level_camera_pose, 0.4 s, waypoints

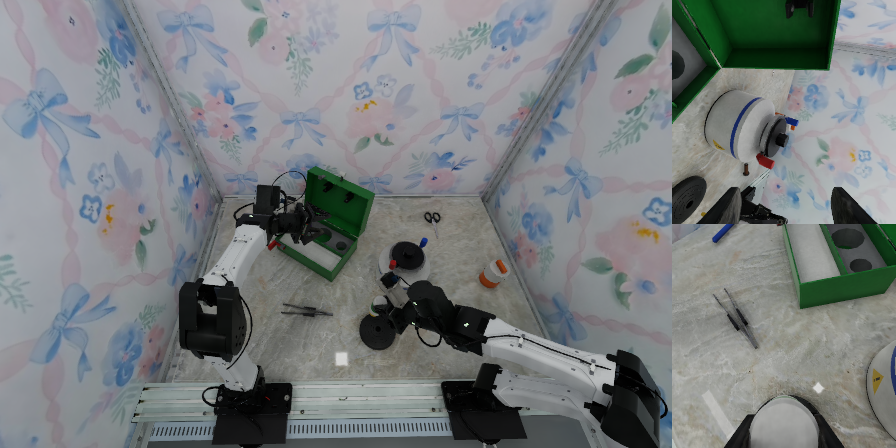R 131 742 298, -62 63 46, 66 11 74, 36. L -30 649 506, 85 41 32, 33 -90 28, 60. Camera 902, 1 79 61, 100 -1 0
R533686325438563546566511574036 L492662376585541532533410528060

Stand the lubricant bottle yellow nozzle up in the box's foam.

R529671346447537576577559525025 L503657372592534520521414546060
